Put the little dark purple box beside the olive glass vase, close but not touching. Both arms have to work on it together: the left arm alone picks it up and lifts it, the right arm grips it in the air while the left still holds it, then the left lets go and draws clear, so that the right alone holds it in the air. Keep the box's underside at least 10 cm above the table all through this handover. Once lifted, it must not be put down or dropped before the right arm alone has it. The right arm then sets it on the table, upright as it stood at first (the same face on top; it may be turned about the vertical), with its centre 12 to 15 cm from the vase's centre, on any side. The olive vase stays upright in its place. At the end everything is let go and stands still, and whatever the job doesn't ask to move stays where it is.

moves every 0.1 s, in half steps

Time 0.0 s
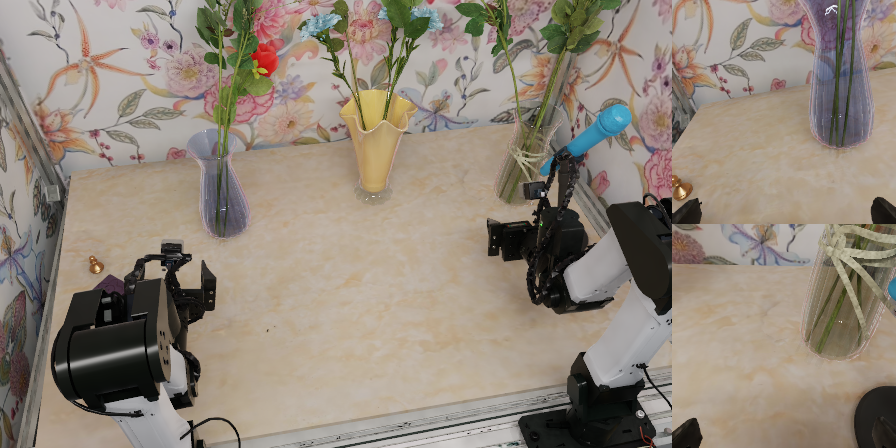C546 R584694443491532594599494512094 L430686405483511598597520515094

L495502497499494498500
L491504495499486496500
L481508490497474490500
L473510483496462485500
L464512478496454483500
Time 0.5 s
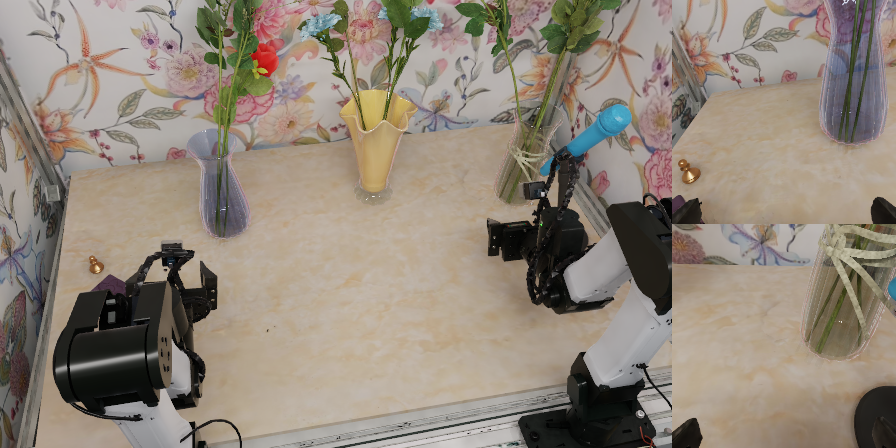C546 R584694443491532594599494512094 L429687404475513596596518522094

L457512473496450483500
L450518471495446481500
L450516471495444481500
L452512472495444481500
L453508474498444481500
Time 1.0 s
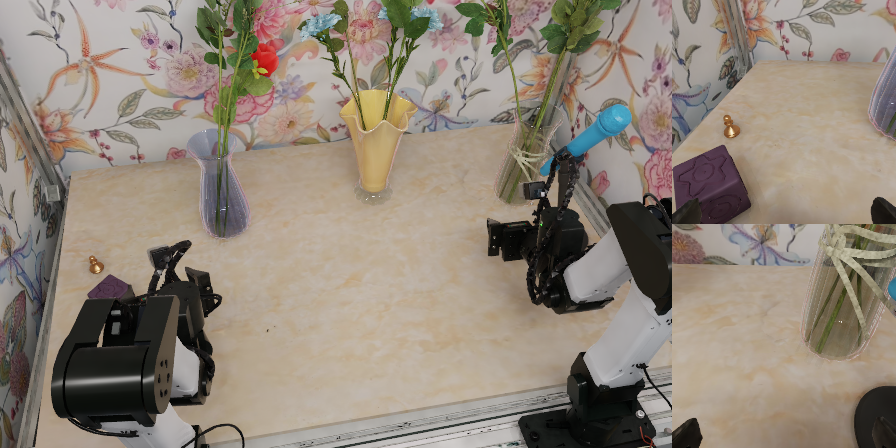C546 R584694443491532594599494512094 L423690400449522583586510550094

L453508474498444481500
L454514473496444483500
L465510479497458487500
L469508481497462490500
L472510482497466490500
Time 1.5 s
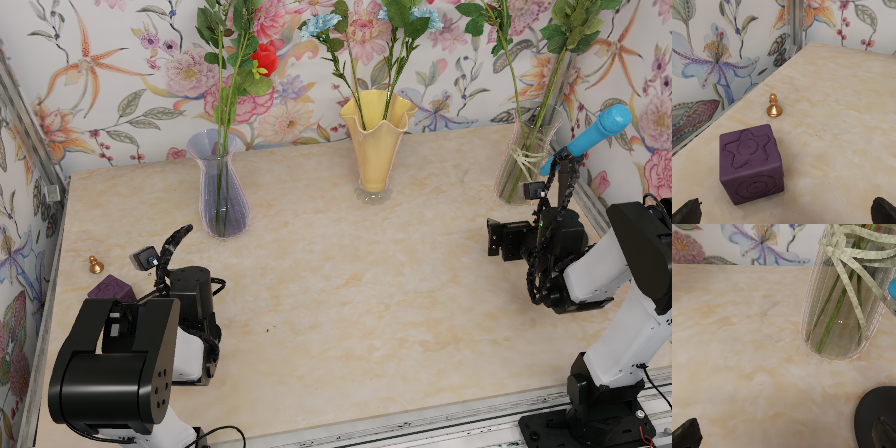C546 R584694443491532594599494512094 L417693396431529566570505571094

L473506486498466488500
L481504490499474493500
L482508491498476494500
L484512493496476493500
L482512497496472493500
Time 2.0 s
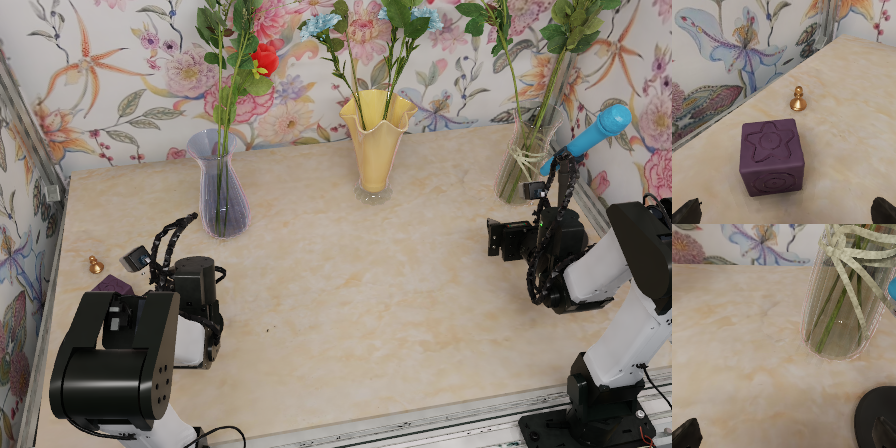C546 R584694443491532594599494512094 L414694395424533555559503580094

L482510497496472493500
L488508495498480494500
L491506492497486497500
L494504492497492500500
L495500497498494501500
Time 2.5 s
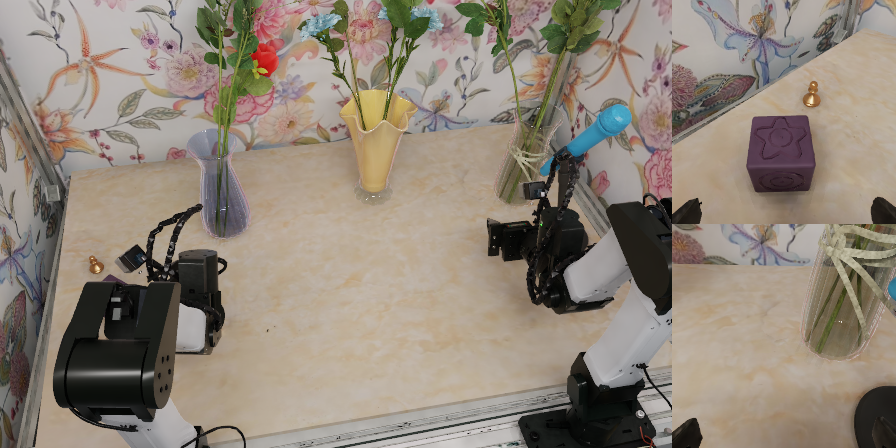C546 R584694443491532594599494512094 L413695395421536549553502585094

L496496498500494503500
L496496498
L497496500
L498496501
hold
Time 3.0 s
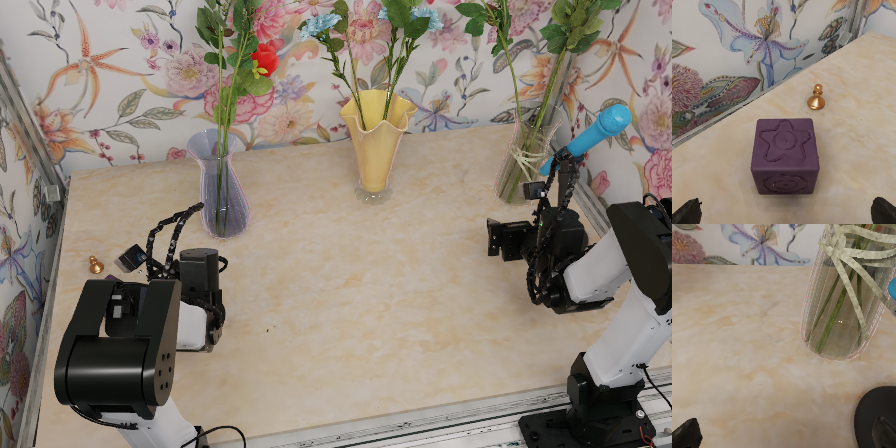C546 R584694443491532594599494512094 L412695394419536547551502586094

hold
hold
hold
L492510506
L483520511
L468534521502498499500
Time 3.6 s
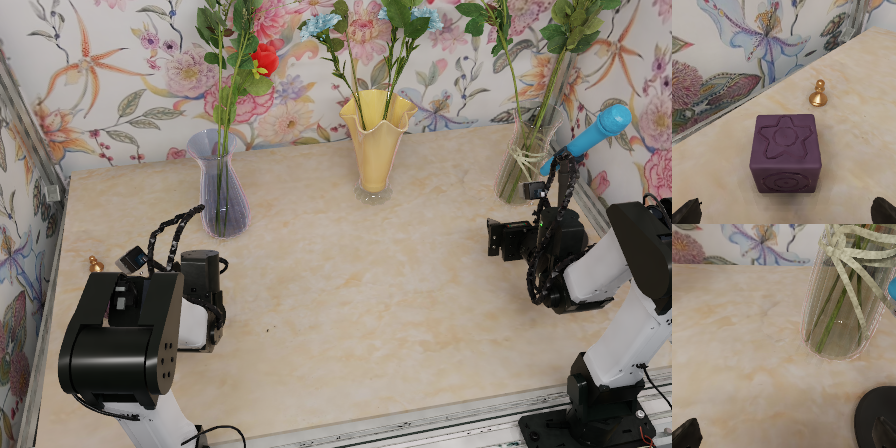C546 R584694443491532594599494512094 L411698395418536545550504587094

L459536526
L460530530506502498500
L477510529508504501500
L483502530510506500500
L484502528508508501500
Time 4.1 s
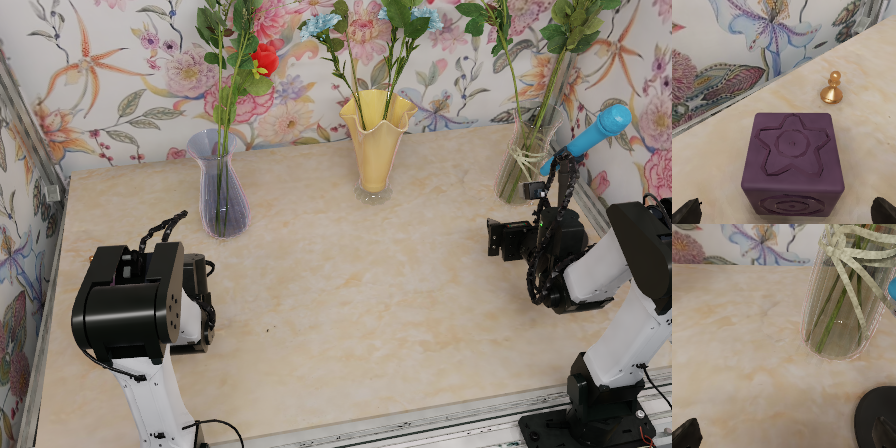C546 R584694443491532594599494512094 L405705398417537543547504588094

L481510524506506501500
L482510520504506499500
L487506519506506501500
L487504519506506501500
L487506516503506500500
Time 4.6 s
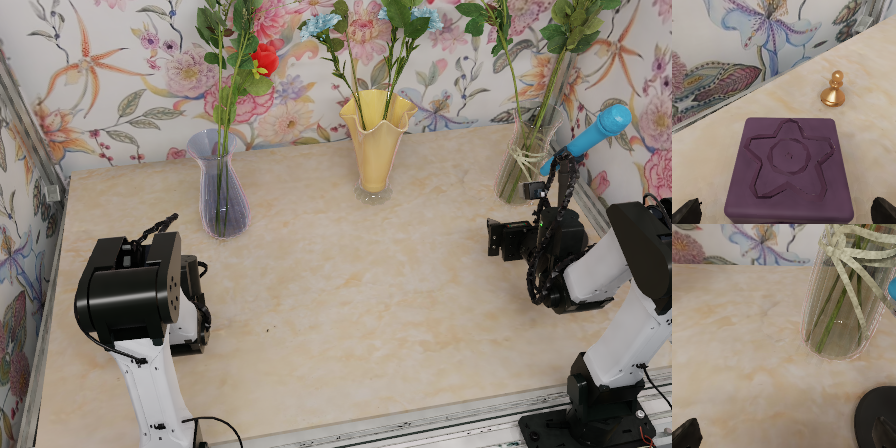C546 R584694443491532594599494512094 L402708400418537543547503588094

L486508514503506500500
L489504512503506500500
L493500511503506500460
L498496510503506500460
L496496508503504500460
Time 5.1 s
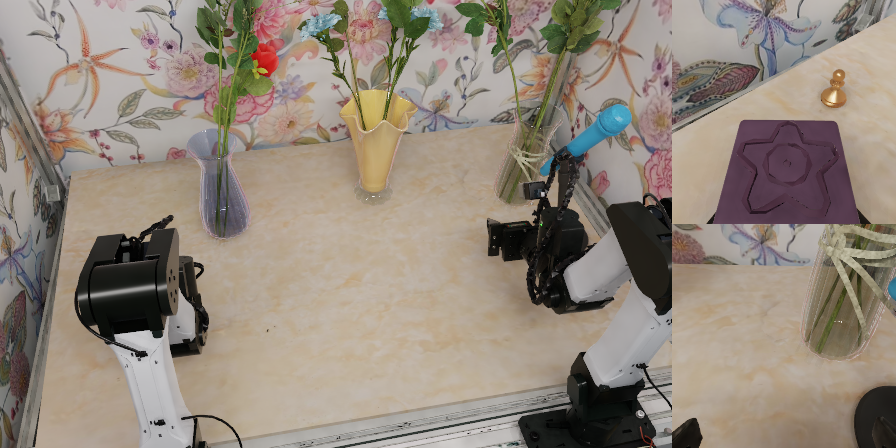C546 R584694443491532594599494512094 L401709401418536544548503588056

L498496507503504500460
L497496505503504500460
L498496504503504500460
L498498501500502500460
hold
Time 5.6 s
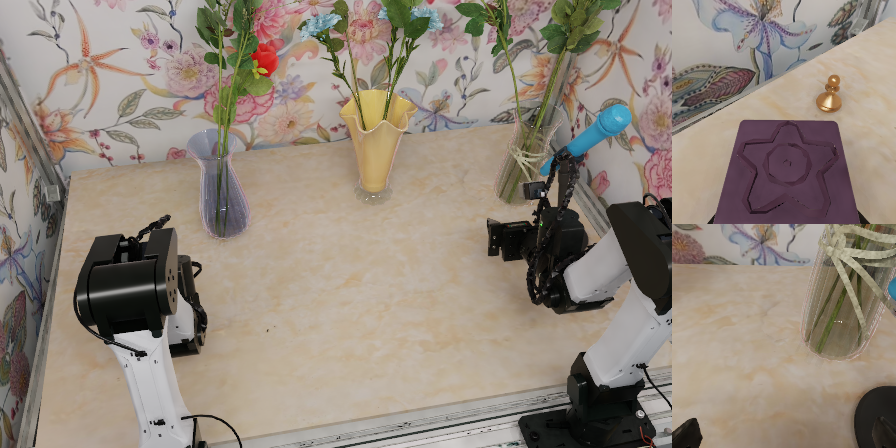C546 R584694443491532594599494512094 L400708402419536546549501587056

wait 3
R493498495500494500500 L506482498500504500490
R485494491500490500500 L509462498500508500490
R472486482500480500500 L524442498500522500490
R460478473500470500500 L537432498500536500490
R452474467500464500500 L553442495496548501490
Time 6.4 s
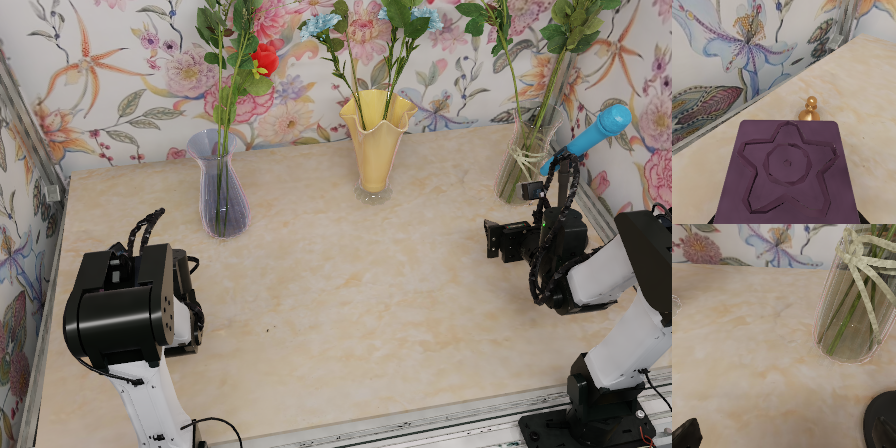C546 R581692441483531593598494520094 L404699402424534555559499581056

R448478465497460500500 L563456498493554501490
R446486462494458499500 L572468500492556499490
R444490460492458499500 L577472502492558499490
R447490461492458499500 L584476501492560499490
R448488462493458498500 L588480500490560500490
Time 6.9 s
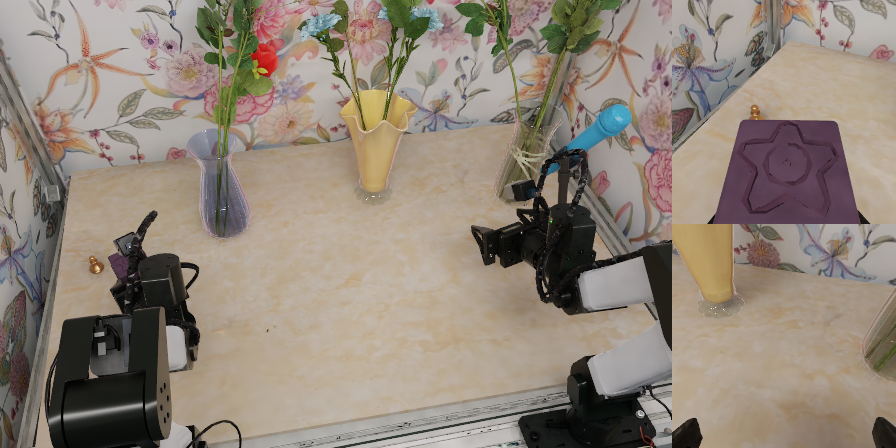C546 R573688435464532588592494540094 L414689401443533575579499561056

R448484462494458499500 L592486499490560500490
R449476467496458498500 L594490498490560500490
R449468469497458500500 L597494495492562499490
R449464469498458501500 L599494494492562499490
R448466465498458501500 L601494494492562499490
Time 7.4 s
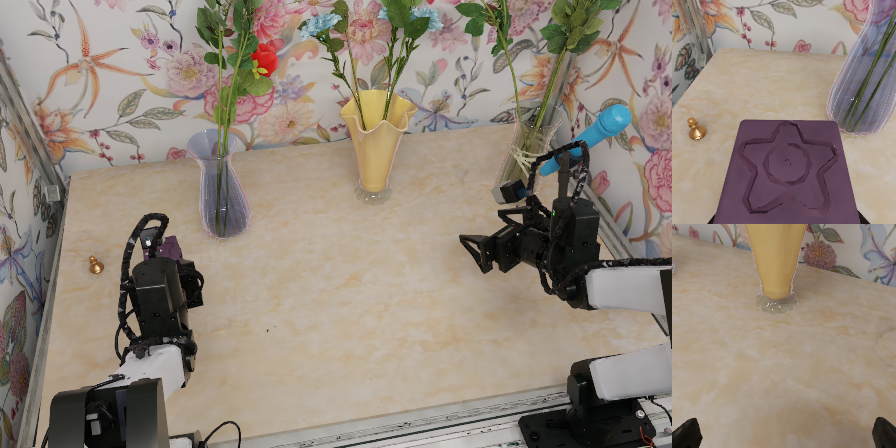C546 R564685428445535576580495560094 L427683401470533589595500532056

R448468462498458501500 L601494494492564499490
R448466462498458501500 L603492493493564498490
R448464462498456501500 L601484494496564498490
R446464459498456501500 L603472496500564500490
R445464458498456501500 L602464499503564500490
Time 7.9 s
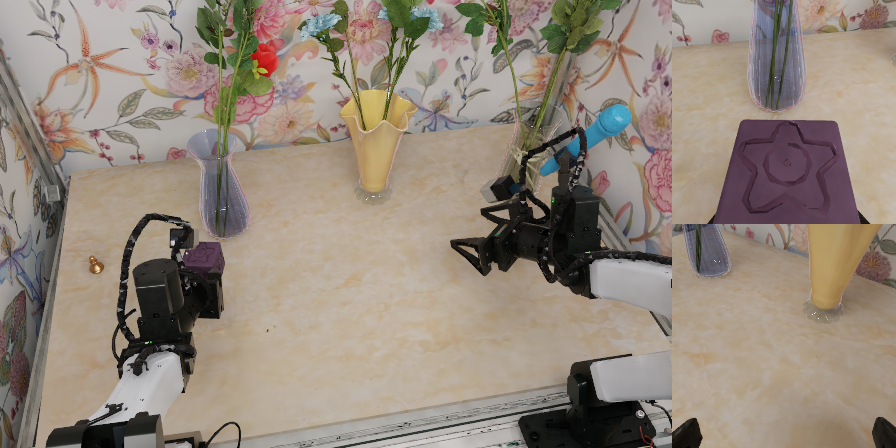C546 R556680422428536559563497578094 L445683400506539592600500493056

R445466455498456501500 L604462497504564499490
R446464456500456503500 L604462495504562499490
R448464455500456503500 L603464493504562499490
R446466453498454501500 L602466492503562497490
R446470453497454503500 L599470491503562497490
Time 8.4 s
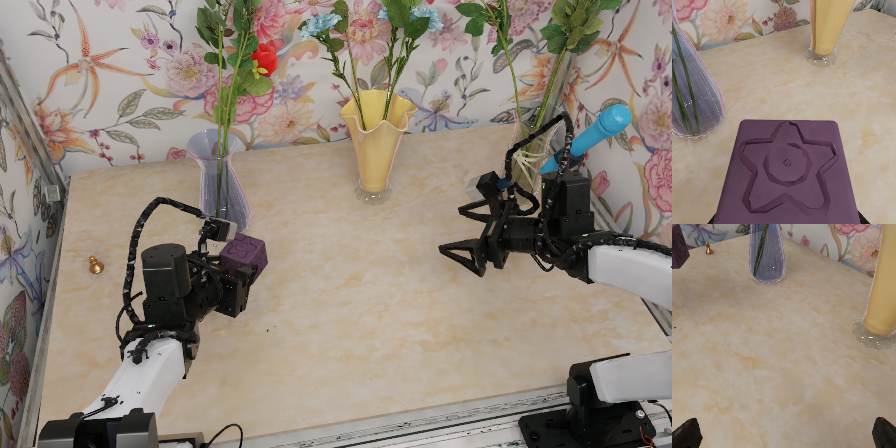C546 R547674416416536541542497590094 L461679400538538584591499459056

R446472453496456501500 L599470488503562497490
R449474454496456501500 L599470486503564497490
R449472454496456501500 L599468486503564497490
R450474455495456504500 L600468483505562496490
R451476452495456504500 L598470481505562496490
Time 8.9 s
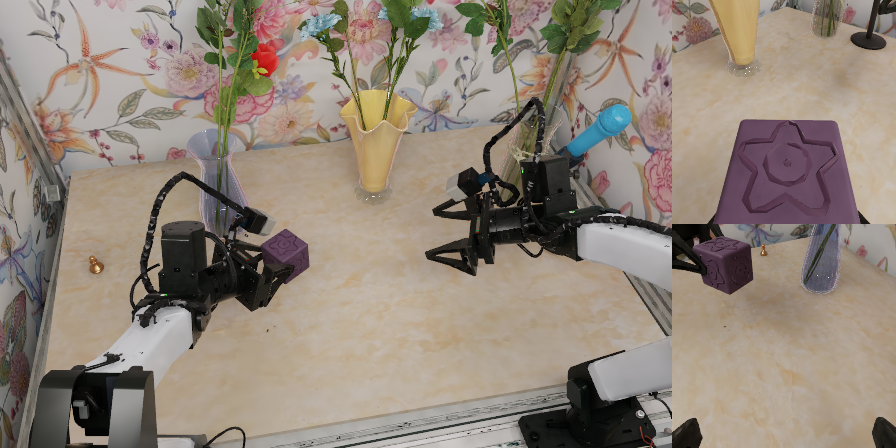C546 R538671410409537519520498598094 L478676399565538565571498430056

R451478452494458502500 L596470478505562496490
R449474454495458504500 L594470479503562497490
R465478464495468504500 L567474481505546496490
R469482466495470504500 L562478478502542496490
R471484467495472504500 L558482476502540496490
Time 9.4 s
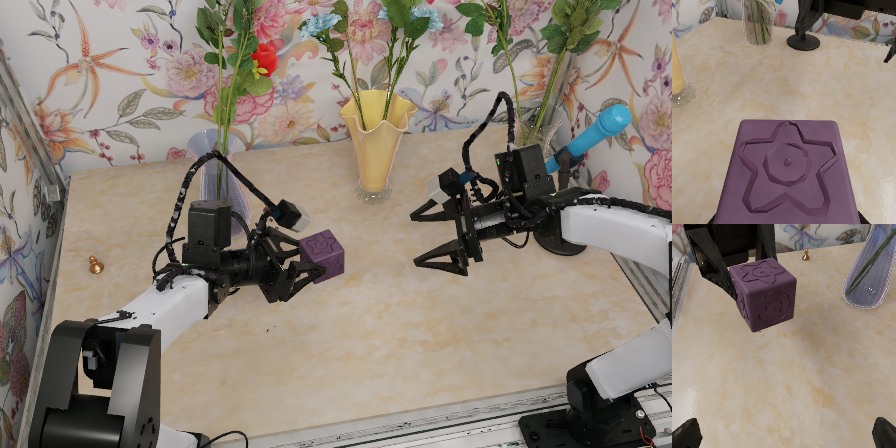C546 R531669405407538502502500600094 L491674398581538546550499413056

R468482467495472504500 L559480480500540497490
R476482473495478504500 L547480482502532496490
R481484477495480504500 L539482481501528494490
R482484478495482504500 L533484481499526496490
R482486478495482504500 L536484484499524496490
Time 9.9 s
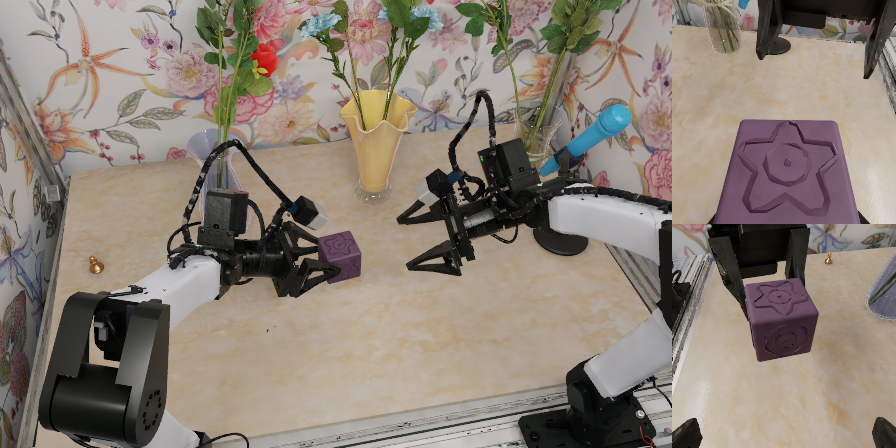C546 R526668402408538491490500600094 L498673398587538532535499406056

R482486478495482504500 L533484483499524496490
R484484480495484504500 L532484482499522496490
R484484480495484504500 L530484483499522496490
R485484481494484505500 L530484483498522494490
R486484483494486505500 L526484484498518494490
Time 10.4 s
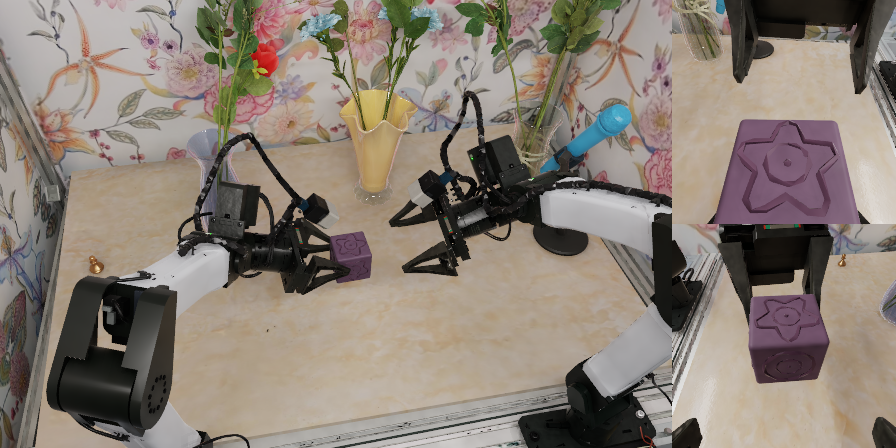C546 R524668400409538485484500599094 L502672397589538524526500403056

R490486485494488505500 L520486484498514494490
R493486485495490504500 L516486485498512494490
R494484487497492505500 L513486487499510496490
R494484489497492505500 L513486487499510496490
R494484489497492505500 L513486487498508494490
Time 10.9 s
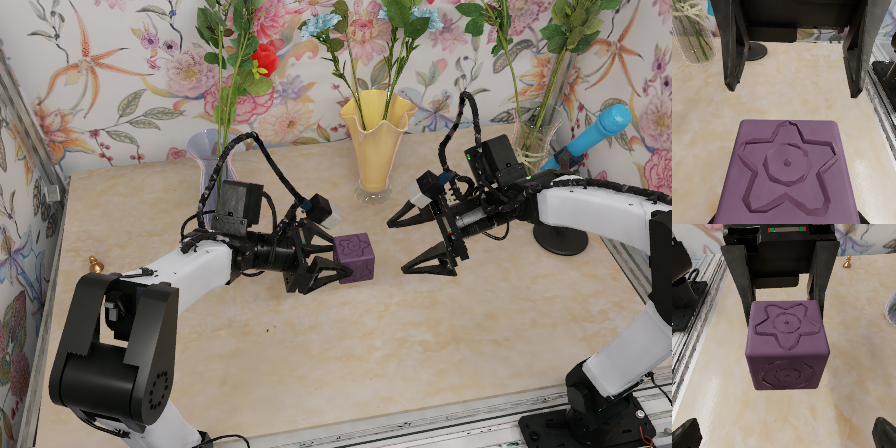C546 R523668400409538483482501598094 L504672396590537521523499403056

R495486491495494504500 L510488490499508496490
R496492493497496503500 L505492493497504497490
R501498494 L503494497
hold
hold
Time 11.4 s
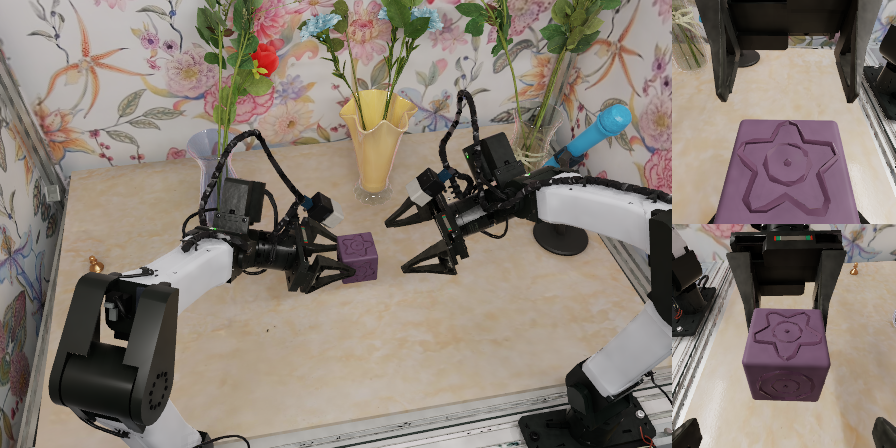C546 R523666398409536480480502598094 L505670395592536518520499402056

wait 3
R492502499
R482506497
R464510494500504500500
R455514496500506500500
R459522500500510497500
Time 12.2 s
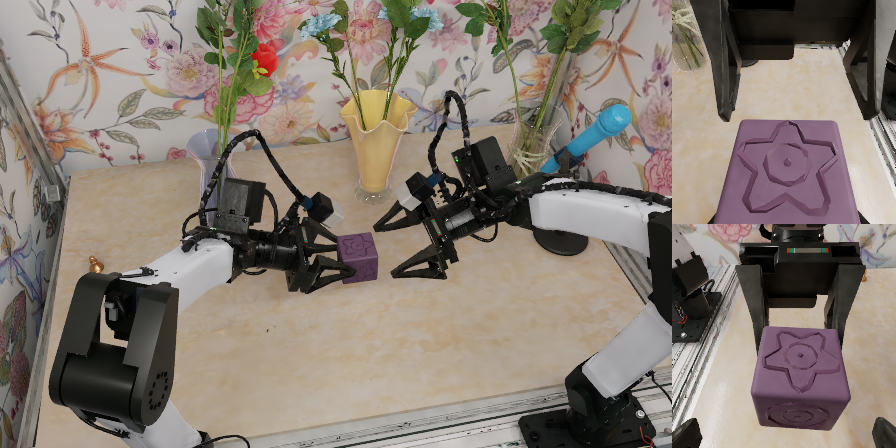C546 R519666396409534478477502597094 L505670395592536518520498402056

R464520509500512497500
R470518511500512497500
R473518512500510497500
R478518511500510497500
R481518508502510496500
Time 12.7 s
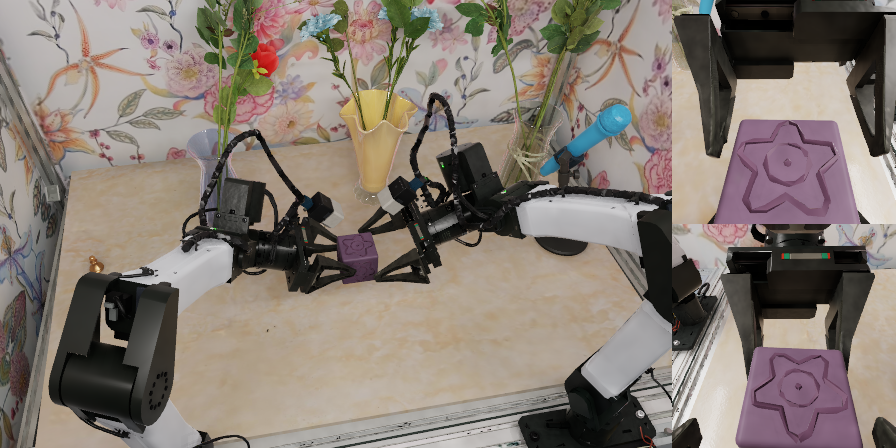C546 R512667395409535478478502598094 L505670395592536518520498402056

R482516507502508496500
R482518507502508496500
R485518510500508497500
R490514510502508499460
R496512511502508499460
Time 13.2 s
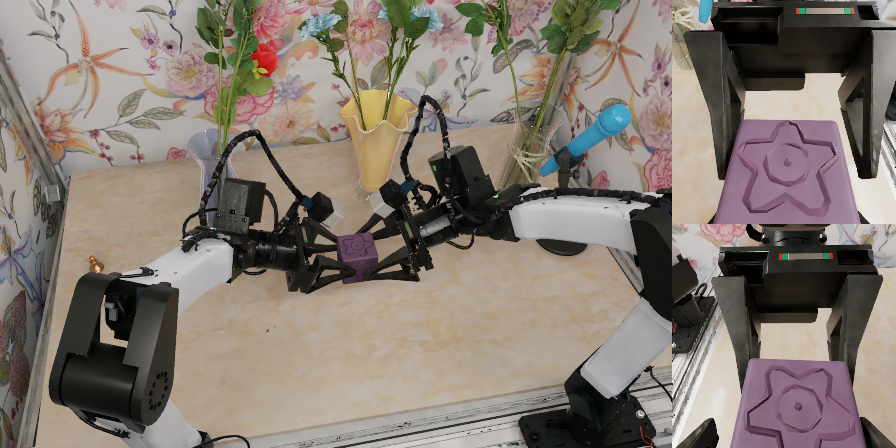C546 R509668395409535479479502598066 L505670395592536518520498402056

R498512510503508497460
R498510504502506499460 L497502503
R498512504502506499460 L497502503
R498510504500506497460
R498508504500506497460
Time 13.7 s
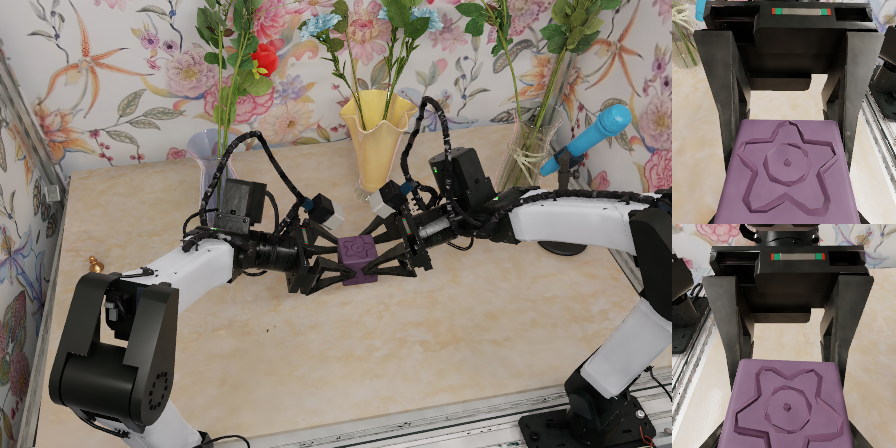C546 R509669395408535480479502598056 L505671395592536517520498402056

R499506506
R500506503
R499504506 L501496504
R499504506 L501496504
R499502506 L501496504
R499502506 L499496506
R499502506 L499496506
R499502506 L499496506
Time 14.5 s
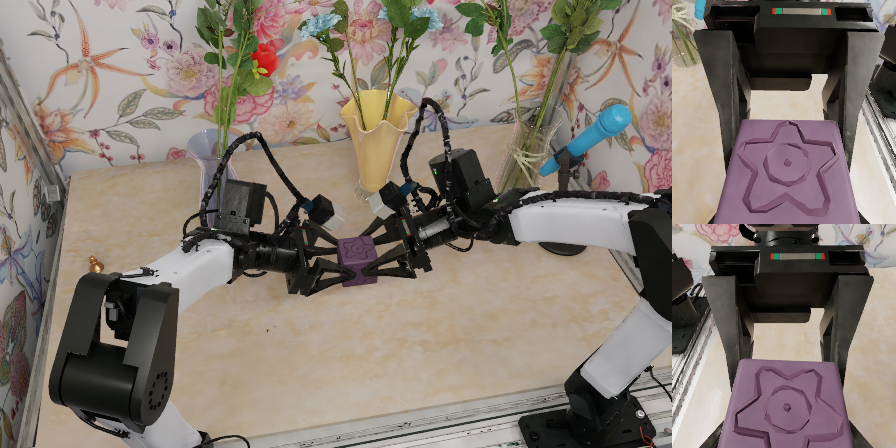C546 R509669395408535480480502598056 L505671394592536517520497402056

R501502504 L501496504502500499538
R501502504 L501494504502500499538
R501502504 L503496503502500499532
R503492500 L500500497
R502490496501494504490 L499502496
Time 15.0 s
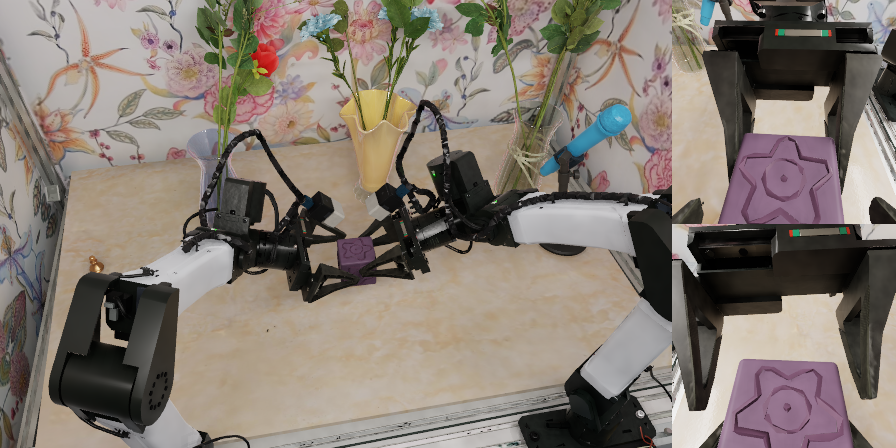C546 R509671396409538484484502599056 L505670396592535519520499402092

R502490496501494504490 L499504496
R501490494501494504490 L499504496
R499490493501494504490 L482496491
R501490494501494504490 L464488488
R500492497 L442472486500496500500
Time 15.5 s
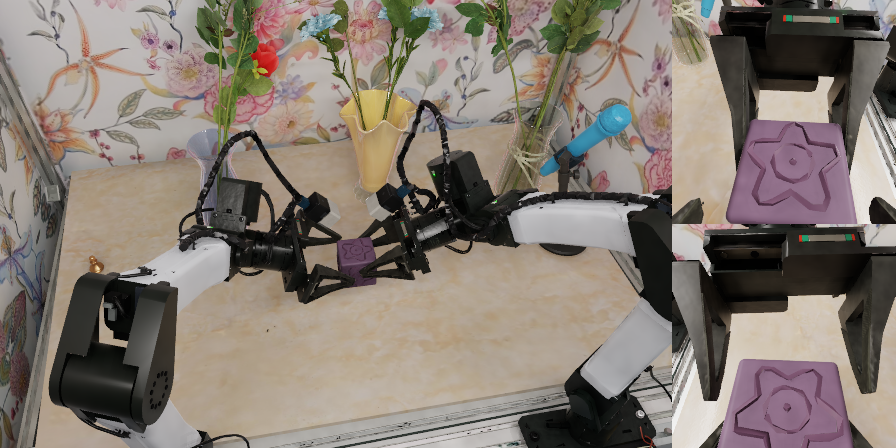C546 R509670395409537482482502598056 L502671396591537519522496403092

R502494499 L431458479502492499500
R501496502 L435452471504492499500
R500496503 L459462472
R501496504 L468470474502498496500
R501496504 L471476477499498496500
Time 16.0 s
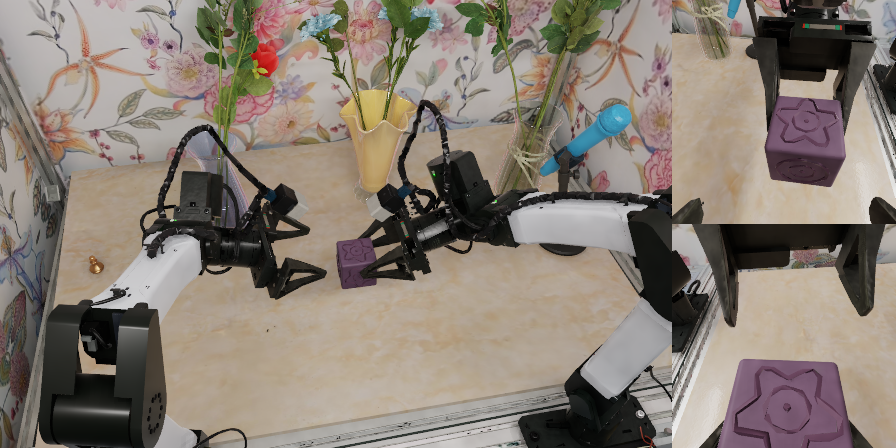C546 R509670394409536481481502598056 L491665394589538527530498405092

R501496504 L468474480502494496500
R500496503 L474472480502496496500
L480472482505498496500
L485476484502498496500
L484478487
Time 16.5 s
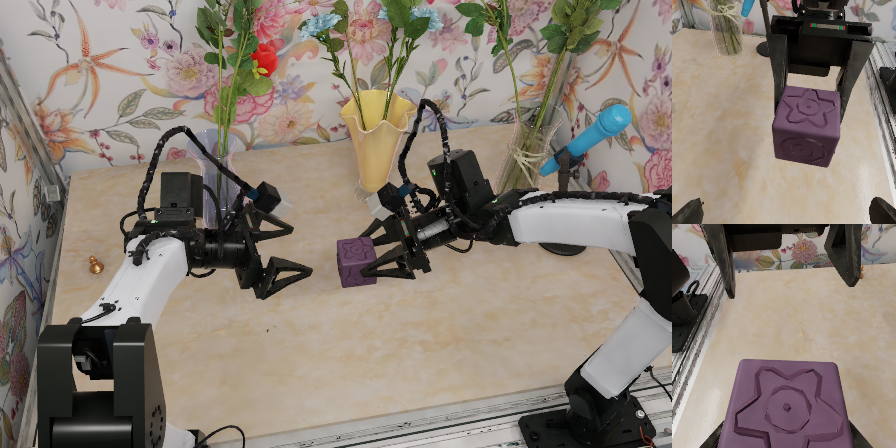C546 R509670395409536481481502598056 L486662393587538531535497406092

L486476486505498496500
L484474487505498496500
L489476486505500496500
L493480488
L498484488505504496500
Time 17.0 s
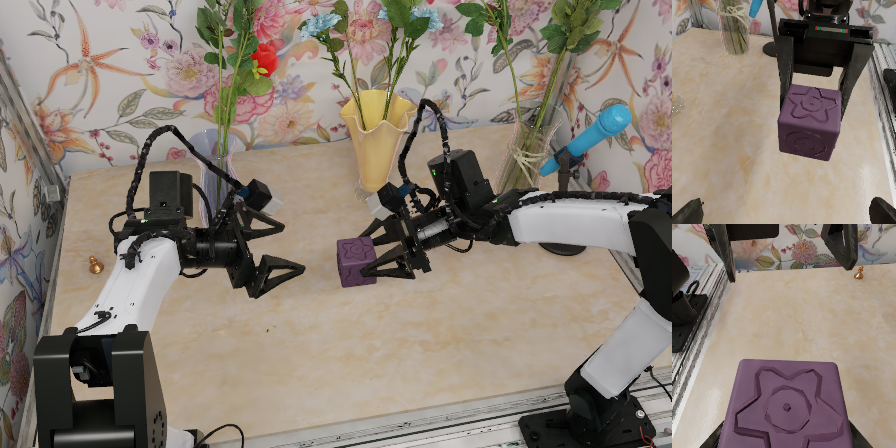C546 R509670395409536481481502598056 L483661392586538534538497407092

L501486489505504496500
L501486492505504496500
L501486492505504496500
L501488492
L501490494
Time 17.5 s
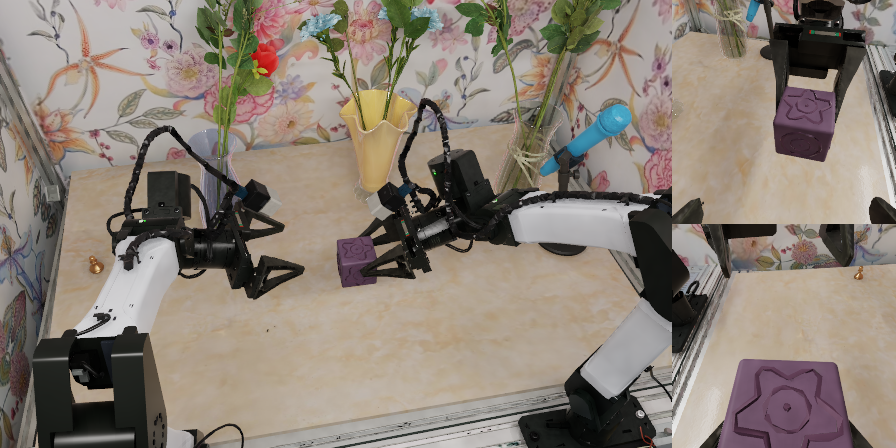C546 R509670395409536482481502598056 L483659391587536533536498407092

L500494497
hold
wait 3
R511502514500508500490
R524502527500516500490
R544504547499530498490
